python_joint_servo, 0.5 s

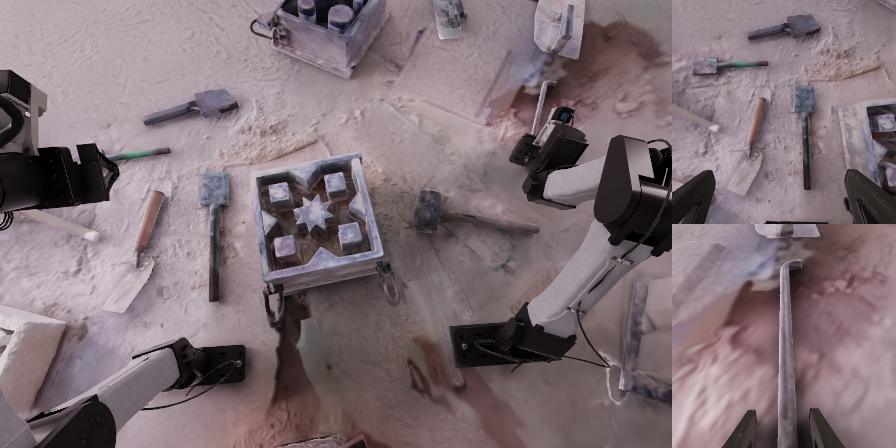R joints -20 128 51 42 4 2, 463 -494 5, 75 -35 -56, -42 -91 1, 38. L joints 14 78 101 -84 6 10, 278 360 348, 49 1 -87, 3 -100 1, 92. Camera 60 26 773, 28 -2 -96, -7 -100 0
right.servo_j([-0.352, 2.225, 0.894, 0.738, 0.073, 0.043])
right.gripper.move(0.038)
left.servo_j([0.242, 1.353, 1.755, -1.466, 0.112, 0.182])
left.gripper.move(0.092)

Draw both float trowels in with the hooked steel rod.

right.servo_j([-0.347, 2.174, 0.905, 0.717, 0.081, 0.049])
right.gripper.move(0.000)
